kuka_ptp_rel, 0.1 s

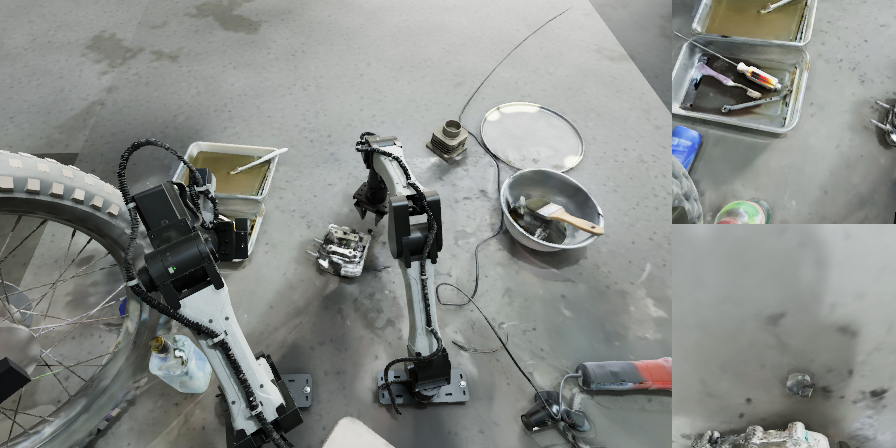R joints 9 138 123 -81 -6 42, 434 -90 57, -12 9 -99, -55 -84 -1, 39. L joints 29 60 96 -84 16 23, 203 232 371, 70 5 -71, 1 -100 -7, 94. Camera -190 20 968, 56 -1 -83, -3 -100 -1

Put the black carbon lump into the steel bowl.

R: PTP_REL {A1 0.11, A2 0.01, A3 -2.10, A4 2.16, A5 -0.09, A6 0.14}
R: GRIP(39.1)
